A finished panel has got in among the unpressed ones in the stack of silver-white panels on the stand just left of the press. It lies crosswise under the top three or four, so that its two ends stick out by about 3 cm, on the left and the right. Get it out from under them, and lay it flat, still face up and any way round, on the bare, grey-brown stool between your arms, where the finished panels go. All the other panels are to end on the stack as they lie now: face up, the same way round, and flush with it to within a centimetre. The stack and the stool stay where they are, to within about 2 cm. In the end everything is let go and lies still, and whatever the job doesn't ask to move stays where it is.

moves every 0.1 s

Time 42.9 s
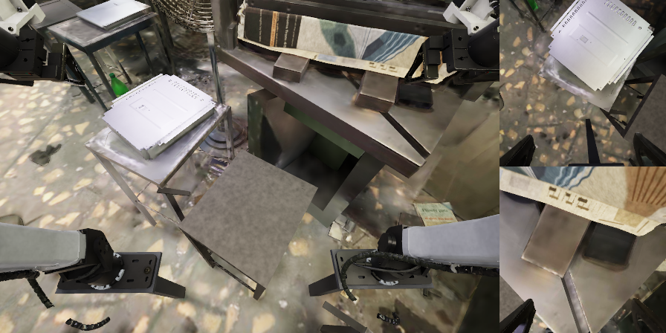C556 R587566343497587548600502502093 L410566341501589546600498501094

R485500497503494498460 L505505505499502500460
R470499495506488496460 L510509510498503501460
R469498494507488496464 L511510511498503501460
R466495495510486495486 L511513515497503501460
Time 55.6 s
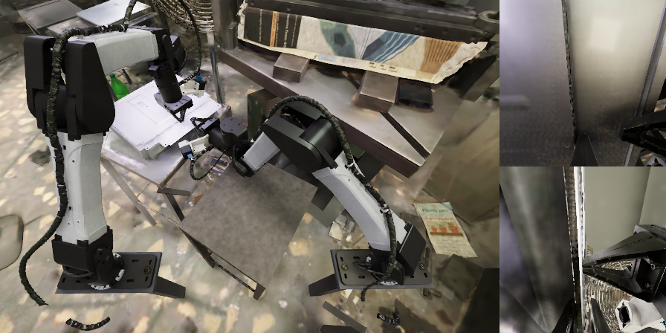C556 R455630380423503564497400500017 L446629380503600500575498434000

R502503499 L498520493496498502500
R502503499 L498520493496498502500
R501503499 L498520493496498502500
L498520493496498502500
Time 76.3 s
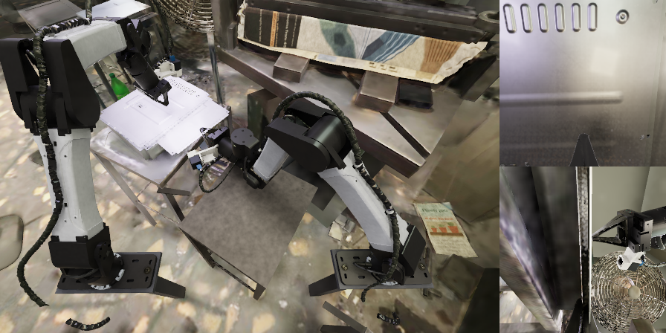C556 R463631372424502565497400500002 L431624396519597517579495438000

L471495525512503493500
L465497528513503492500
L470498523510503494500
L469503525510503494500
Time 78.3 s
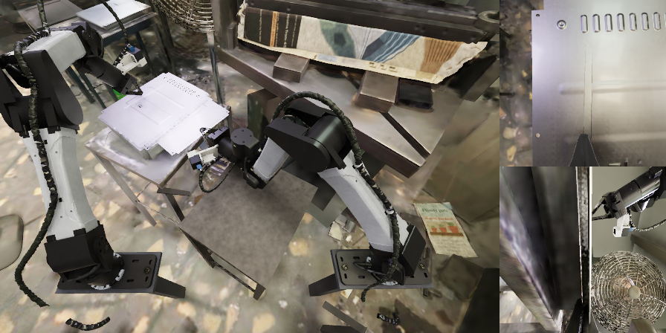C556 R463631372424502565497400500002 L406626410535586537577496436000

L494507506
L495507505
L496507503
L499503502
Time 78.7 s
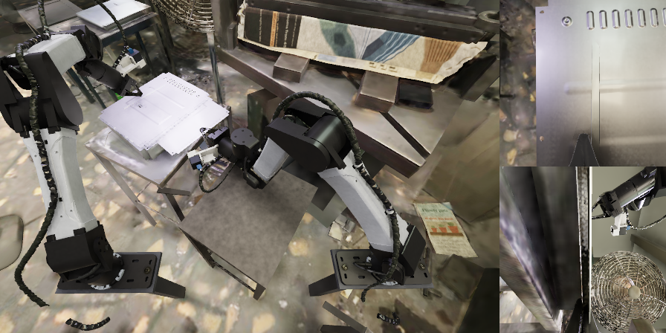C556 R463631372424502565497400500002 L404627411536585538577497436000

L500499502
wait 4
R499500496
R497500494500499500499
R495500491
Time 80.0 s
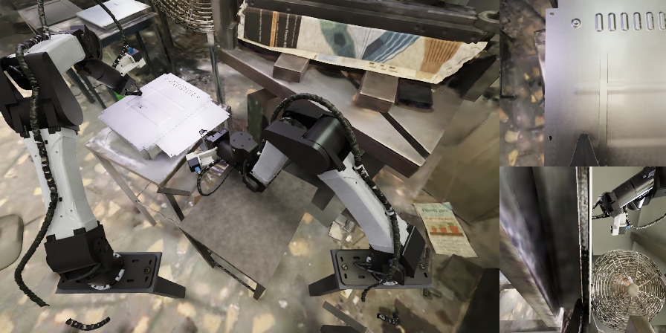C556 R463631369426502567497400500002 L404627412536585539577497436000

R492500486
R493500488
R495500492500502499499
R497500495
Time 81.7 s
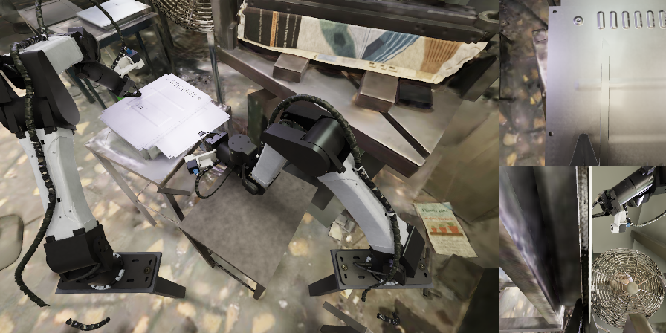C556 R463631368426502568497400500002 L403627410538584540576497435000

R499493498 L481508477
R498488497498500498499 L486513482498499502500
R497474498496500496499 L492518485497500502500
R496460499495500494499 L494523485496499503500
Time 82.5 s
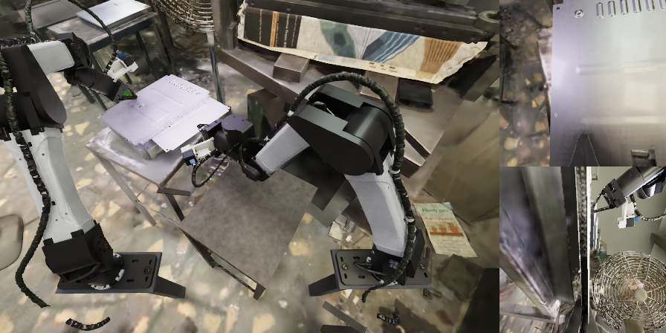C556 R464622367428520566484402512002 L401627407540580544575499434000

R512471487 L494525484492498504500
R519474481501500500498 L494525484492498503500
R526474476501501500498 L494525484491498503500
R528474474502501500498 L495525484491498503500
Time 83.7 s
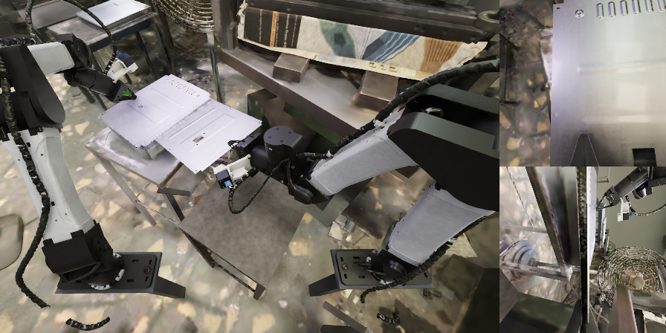C556 R489615345428528564478404518002 L400628407539580545575500434000

R522486482503502501499 L496524485491499503500
R523489482504502501498 L496525485491499503500
R515489490504502501499 L496524485491499503500
R511490493504502501499 L496524486491498502500
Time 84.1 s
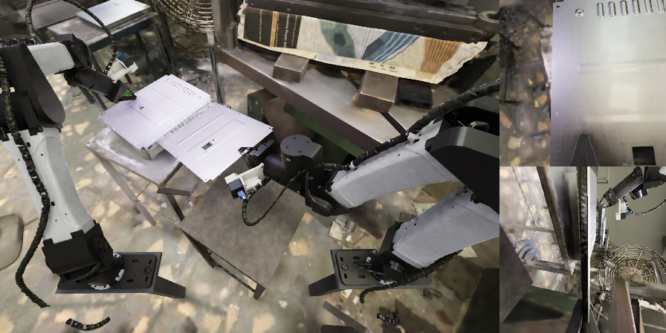C556 R496614338428528563478404518002 L400628407539580545575501434000

R510491495504502500499 L496524486491498502500
R512491493503502500499 L497523486492498502500
R511492494503502500499 L497523486492498502500
R508492496503503500499 L497523486492498502500
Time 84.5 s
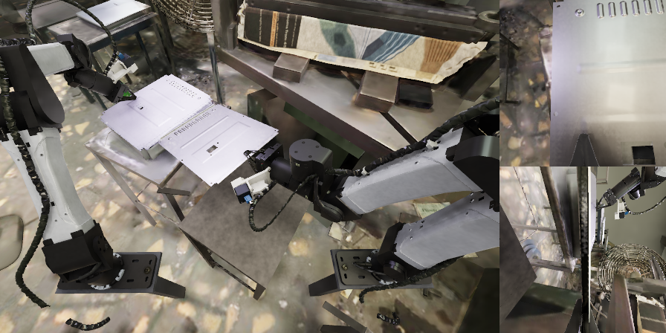C556 R499613335428528563479404518002 L400628407539580545575501434000

R507493497503503500499 L497523486491498502500
R507494498503503500499 L497523486491498502500
R508494498503503500499 L497523486491498502500
R507494498503502499499 L497523486491498502500
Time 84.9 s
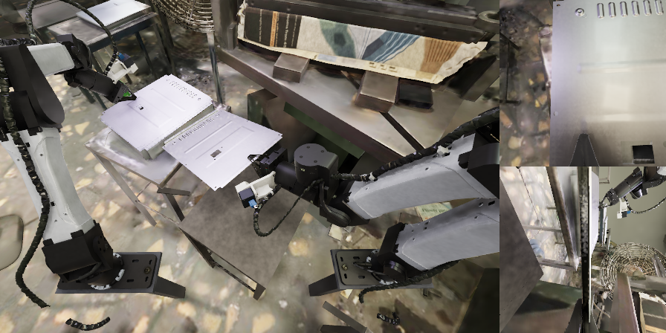C556 R503617332429533562476405522002 L400628407539580545575501434000

R504489501505502500499 L497523486491498502500
R495468508511502507499 L497523486491498502500
R494470509510502506499 L497523487491498501500
R494471509510502506499 L497523487491498502500
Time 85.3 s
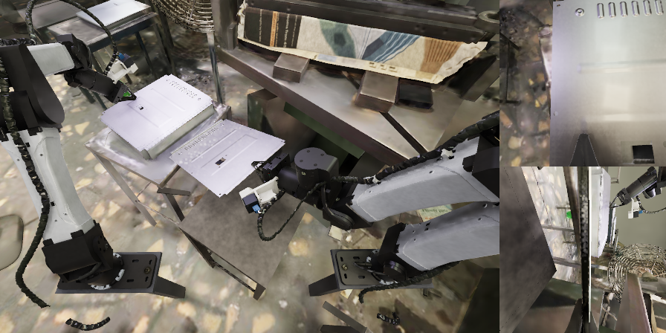C556 R504619331430535561474406524002 L400628407538580545575501434000

R494471509510502506499 L497523486491499502500
R494471509510502506499 L497523487491498502500
R494471509510502506499 L497523487491498502500
R494472508510502506499 L497523486491498501500
R494473508509502506499 L497523486491498502500
R494474508507502507499 L497523487491498502500
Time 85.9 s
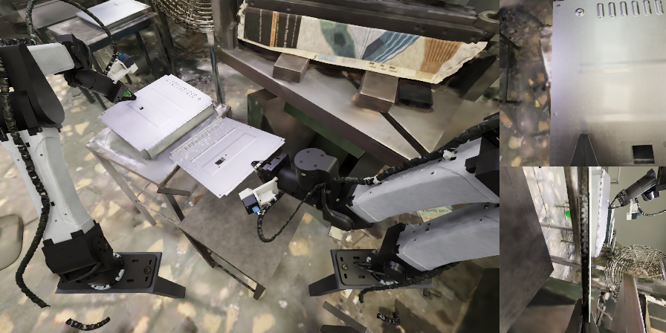C556 R504618331430535562472406520002 L400628407538580545575501434000

R495475508506502508499 L497523486491498502500
R495477507505502508499 L497523486491498502500
R496481505504501507499 L497523486491498502500
R497487503503500505499 L497523487491498502500
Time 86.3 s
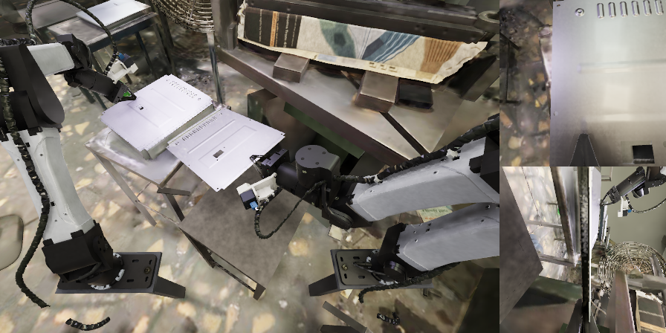C556 R503614333430529565476404516002 L400628407538580545575501434000

R498492501501500503499 L497523486491498502500
R499497500 L497523486491498502500
L497523486491498502500
R500502500 L497523487491498501500
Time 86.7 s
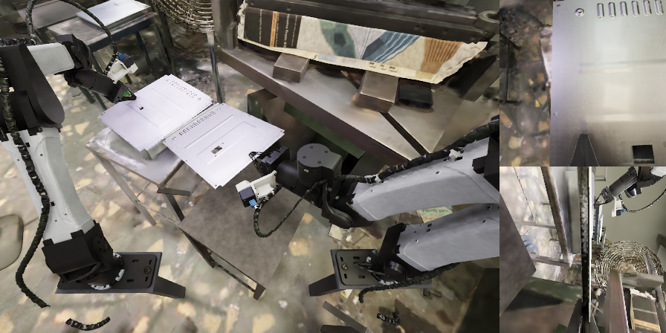C556 R502612333429526566479403515002 L400628407538580545575501434000

R500503500 L497523486491498501500
R500503500 L497523487491498502500
R506501493498504499499 L496514490491498502500
R513499487496508498499 L496505493491498502500
R516498481495512497499 L496496491491499501500
R519503479494514495499 L497488490493499501500
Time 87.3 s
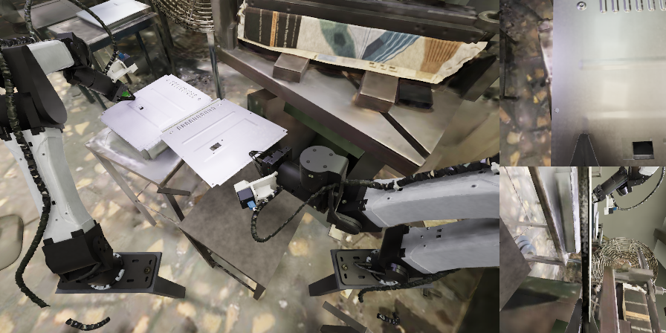C556 R503605329431522569484402515002 L399628406537583541576499435000

R520518479493517492499 L497486498498499498500
R521531481493519490499 L497484509505500495500
R520536481494520489499 L495482523512500491500
R519533482496521490499 L494481533517500487500
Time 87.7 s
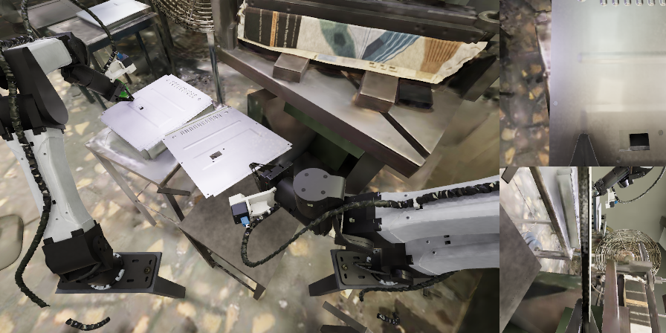C556 R503606319438525574486403521002 L398628406539583540576495435000

R518530482497522491499 L494482541521500484500
R516528483498523491499 L494483545524500483500
R515527484501522493499 L497486542520500486500
R516527486503522494499 L498488538517501490500
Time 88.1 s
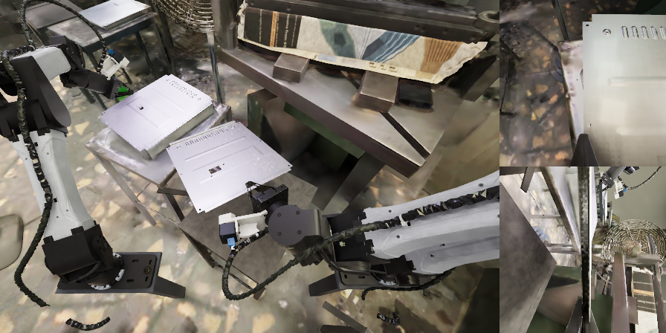C556 R501610310446529579489404527002 L395628416548571552577495436000

R520530486506522493499 L501494528512501493500
R522530486507523492499 L503497517509501495500
R523532485509523492499 L504491513509501496500
R526534484511522491499 L504491510508502496500
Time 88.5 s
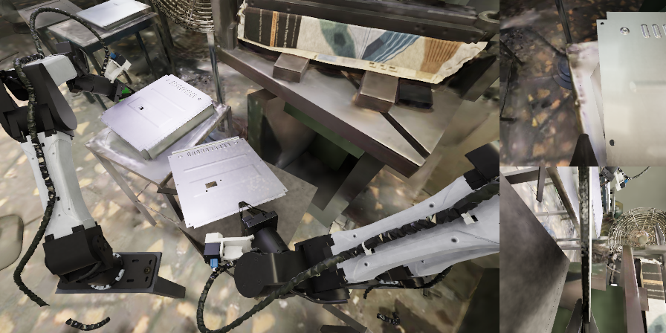C556 R496617300455530584497405532002 L394633419549568554577496436000

R531538484513522489499 L505493509507502496500
R538538485516521486499 L505495508506502496500
R544534487520521485499 L505494507506502496500
R545533485521519485499 L505493506505502496500
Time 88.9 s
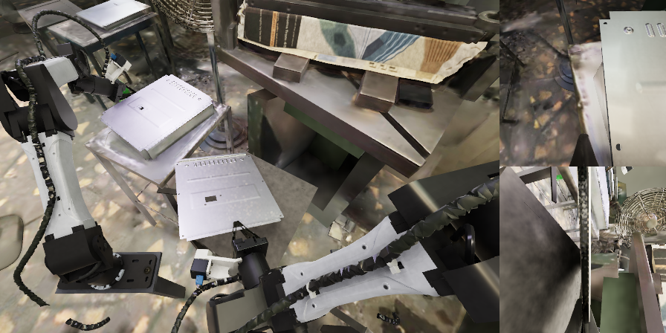C556 R494626293466530589506406533002 L394634420549567556577497436000

R544531487520515482499 L506492505505502496500
R544533483519513481499 L506492504504502496500
R543531482517512481499 L506492504504502496500
R542526483515511482499 L506491504504502495500
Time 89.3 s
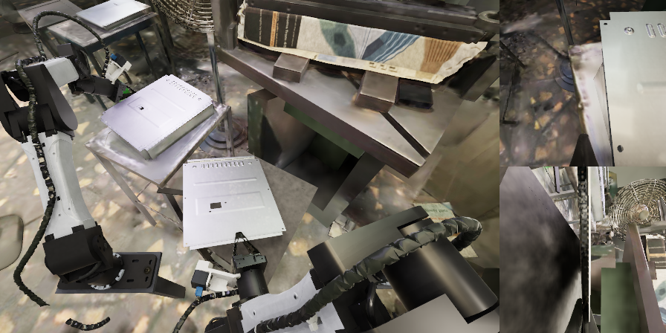C556 R495632288473522594507403525002 L394634421549566556577498436000

R542522486513512483499 L506492504504502496500
R542517490511512484499 L504493503503501497500
R542510496509512485499 L502495502
R542503503507513486499 L501496502
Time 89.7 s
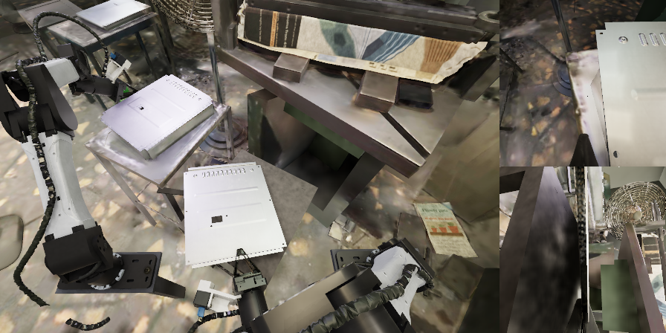C556 R496639281474516595508402519002 L396633421552563557576496435000

R539502507506513485498 L500496501
R538505507507512484498 L499497501
R539508506507512482498 L499497501
R539509505507512482498 L499497501
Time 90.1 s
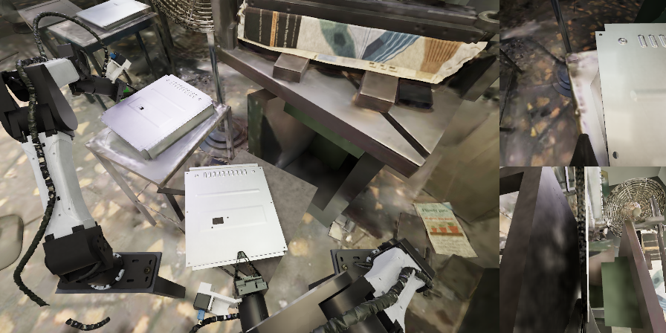C556 R497639280475515596509402518002 L396633421552563557576496435000

R539507506506512482498 L499497501
R537504509506512483498 L499497501
R537503510506512484498 L499497501
R536504511506512484498 L499497501
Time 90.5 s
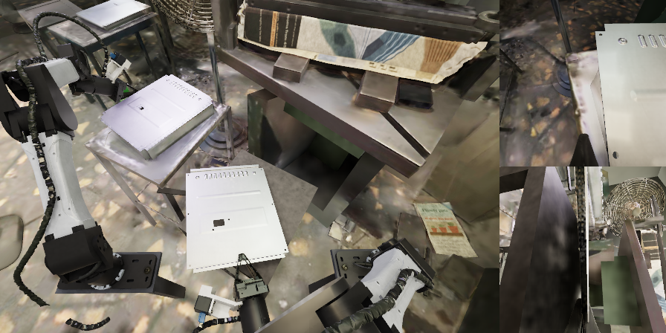C556 R497640279475515596509402518002 L396633421552563557576496435000

R536504511506512484498 L499497501
R536504511506512483498 L499497501
R535502511505512484498 L499497501
R531498510504511486498 L499497501
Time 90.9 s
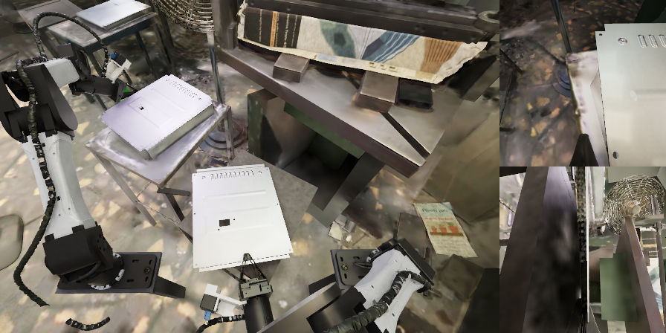C556 R501642280479514597505401516002 L396633421552563557576496435000

R524495508503509488498 L499498501
R516493505503506490498 L499498501
R507493503503503492498 L499498501
R502493501504500493498 L499498500
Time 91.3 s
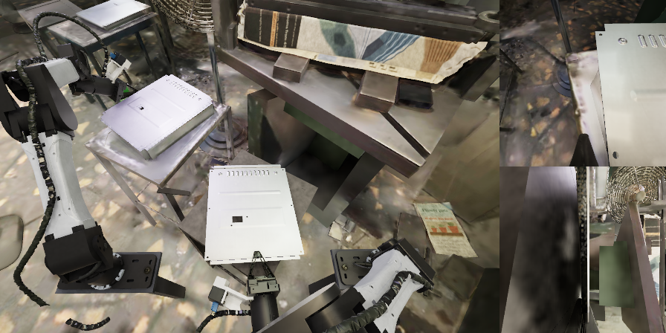C556 R507642281489516598502401516002 L396633421552563557576496435000

R499493501504498493498 L499498500
R496493500504496494498 L499498501
R494492500503496495498 L499498500
R494492500503495495498 L499498500
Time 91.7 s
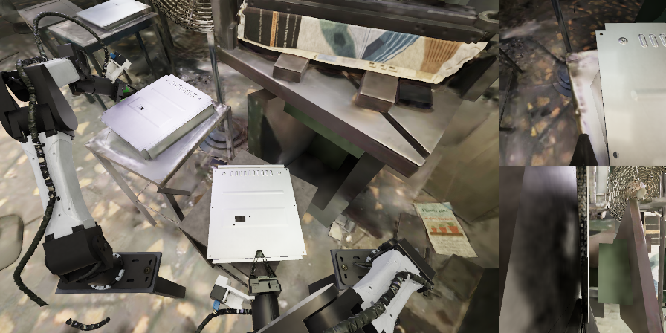C556 R508643281491515598501401516002 L396633421552563557576496435000

R494492500503496495498 L499498500
R494493500503496496498 L500498501
R494494500502496497499 L500498501
R495496499501496498499 L500497500
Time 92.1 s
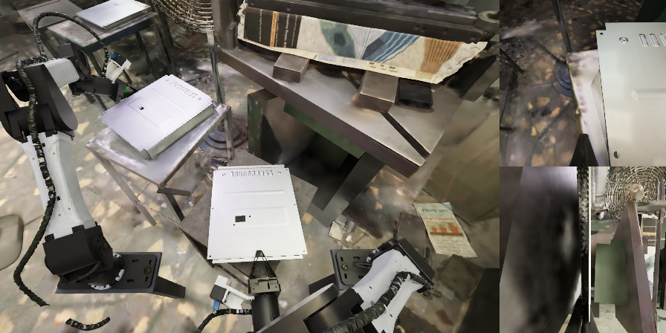C556 R508642281491514599498401514002 L396633421552563557576496435000

R495497499501496499499 L499497500
R495497499501496499499 L500498500
R495497500501497499499 L500498500
R496497500 L500498501
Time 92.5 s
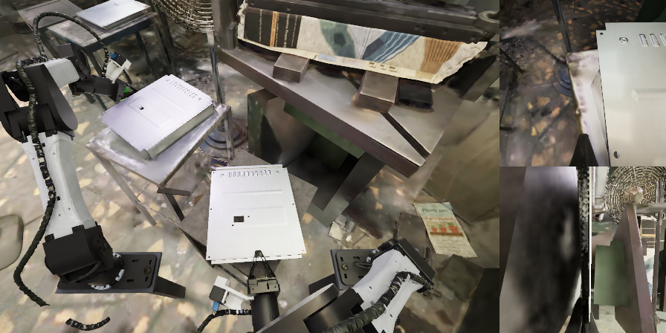C556 R507642281489514598498401514002 L396633421552563557576496435000

R497497500 L500498500
R499497500 L500498500
R499497500 L500498501
R500497500 L500498500
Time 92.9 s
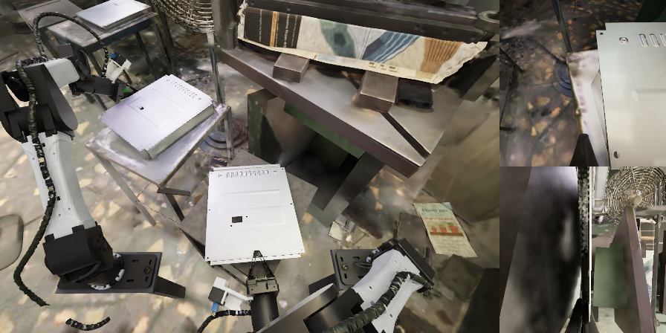C556 R506642281488514598497401514002 L396633421552563557576496435000

R500497500 L500498500
R501498500 L500498500
R501502501495500499521 L503497498
R500507501490500499521 L505496496
R500510501483501499516 L507497494
R499514499476502500500 L507498494
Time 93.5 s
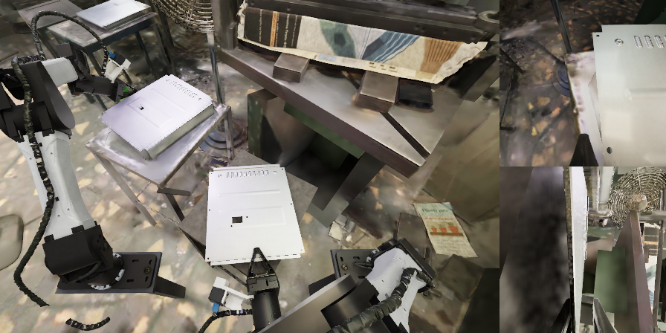C556 R506640282486521597493402520021 L396631420552563558576497435000

R500517499472503499500 L507500494
R500520498469503498500 L508502495
R498522495468502497500 L510504494
R496523493468502497500 L511505494
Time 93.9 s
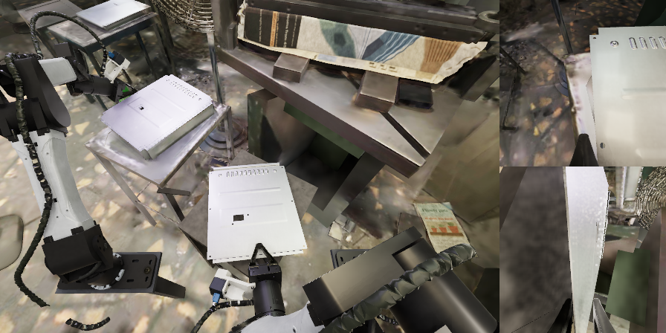C556 R508639283489544589492410544021 L396630419551563559576499436000

R495521484473501498500 L512506494
R495519475479500499500 L513506493497500498500
R496517469485500500500 L513507494497501498500
R497515466489500501500 L513508494497501498500
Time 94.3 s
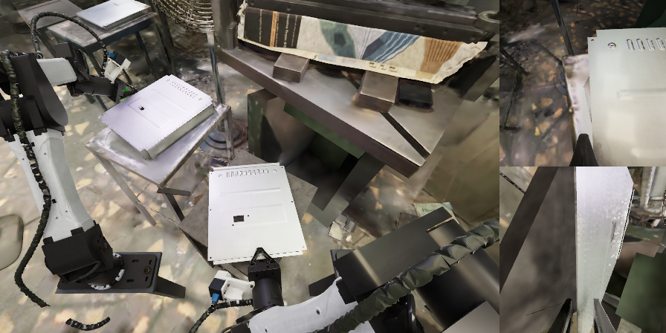C556 R508641279491558581488418557022 L397629418550562560577500436000

R497502462491501503500 L512509495496501498500
R500492460493503503500 L511509495496501498500
R503493469495504502500 L510509495496501498500
R505491475495505501500 L504508499496501498500
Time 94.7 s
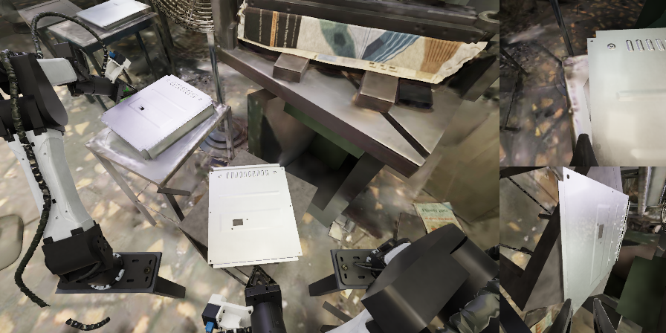C556 R506636269487559580488419558022 L398629418550562560577501436000

R508489481495506501500 L498506504496501498500
R506494485494506501500 L496496504496501498500
R503500487493505502500 L494491502496501498500
R501506490493505503500 L498494486493499497500
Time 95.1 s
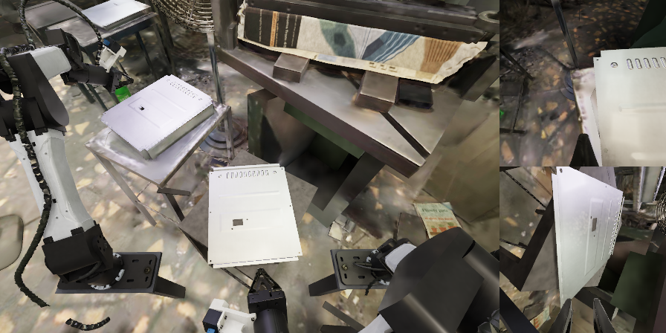C556 R508632268490558581486419556022 L397620421549561562577503436000

R500509490493504503500 L502495474491498497500
R499510489492504504500 L505492470491497497500
R498510489492504504500 L503477467494494499500
R497510490493503504500 L501467467496492501500
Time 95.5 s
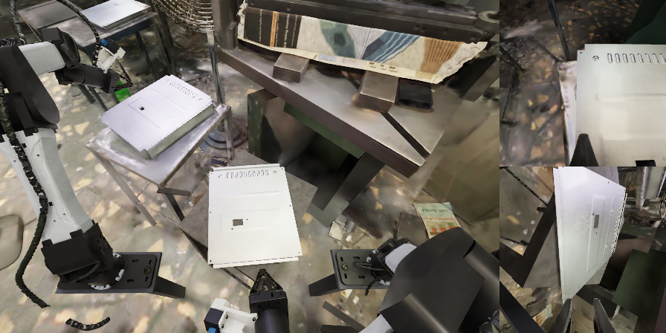C556 R509632267491560580488420559022 L400617412550565557578496437000

R496508492494502504500 L500472468496491502500
R497506494496501503500 L499477469495489502500
R498503497 L499485468494488502500
R499501499 L500490469493488502500
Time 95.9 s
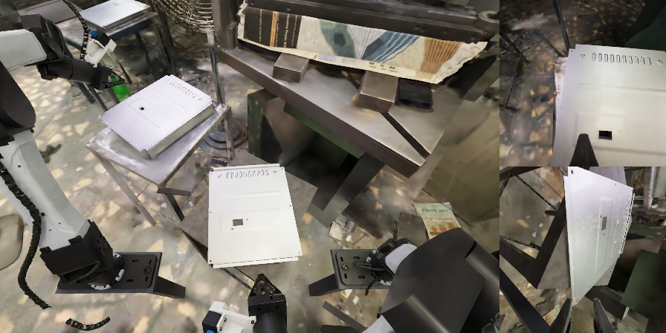C556 R508634265491563577491422562022 L401607400543569559583495445000

L497494480495491501500
L496495484496491501500
L497500485495492501500
L499503482494492501500
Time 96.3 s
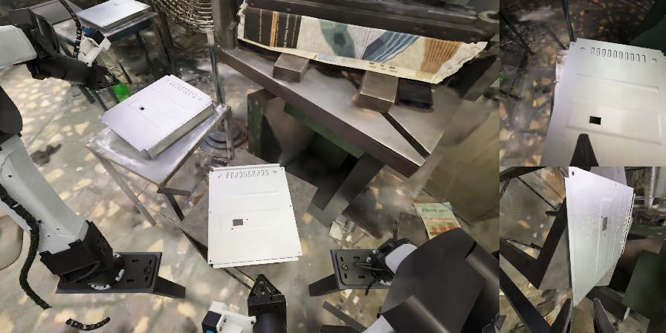C556 R508634265491563577491423563022 L401604395537571560587495452000

L499499486495493501500
L500499487496495501500
L501501489496496500500
L501504488495496500500
